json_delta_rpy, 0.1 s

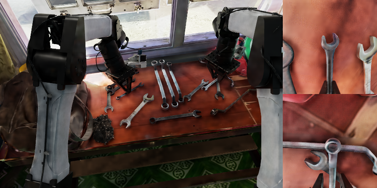R 476 -211 19, 6 -5 -100, -75 -67 -1, 24. L 398 118 21, -20 -30 -93, -67 -66 35, 7. Camera -80 0 553, 65 9 -75, 9 -100 -5

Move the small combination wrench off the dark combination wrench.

{"left": {"position": {"x": 0.2, "y": 0.2, "z": -2.6}, "rotation": {"roll": 0.1, "pitch": 0.1, "yaw": 0.1}, "grip": 0.00}}
